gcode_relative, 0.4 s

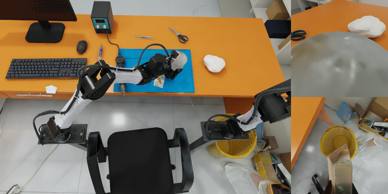R 80 -675 106, 11 -26 -96, -89 -46 2, 19. L 363 -174 63, 50 -79 -35, -85 -53 1, 80. Camera -185 15 841, 42 -2 -91, -2 -100 1

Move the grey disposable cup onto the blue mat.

T1 G91 G1 X-2.3 Y-1.9 Z-1.8 A0.1 B0.0 C-0.5 S0.0
T2 G91 G1 X-0.8 Y-0.2 Z-2.1 A0.2 B0.1 C-0.2 S78.4
